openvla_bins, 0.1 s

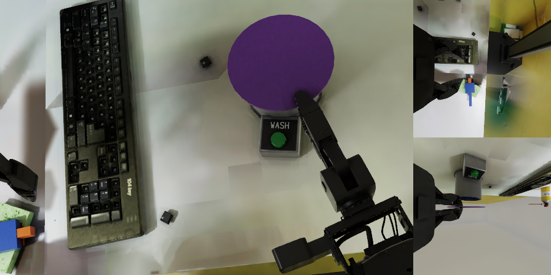R 134 -54 743, -37 -84 39, -23 -32 -92, 4. L -294 97 797, 24 52 82, -97 18 17, 60. Camera 849, -22 -29 -93

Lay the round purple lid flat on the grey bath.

128 128 127 128 128 128 0 128 128 128 128 128 128 166
